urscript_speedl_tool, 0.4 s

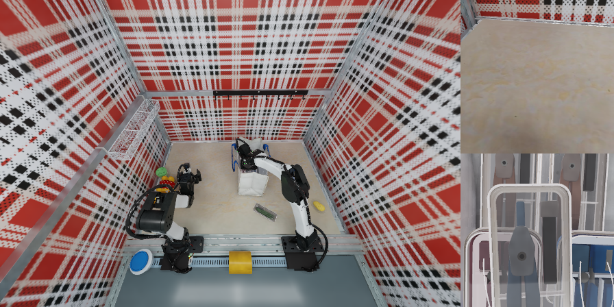R 110 814 563, 1 91 41, 100 -1 0, 42. L -265 787 509, -20 32 93, 98 3 20, 91. Camera 895, -1 77 64, 100 1 0

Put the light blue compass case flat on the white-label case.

speedl(in_tool([0.007, 0.005, -0.036, 0.00, 0.00, 0.00]), a=5) # right
rq_move(167) # right
speedl(in_tool([0.000, 0.000, 0.000, 0.00, 0.00, 0.00]), a=5) # left
rq_move(0) # left
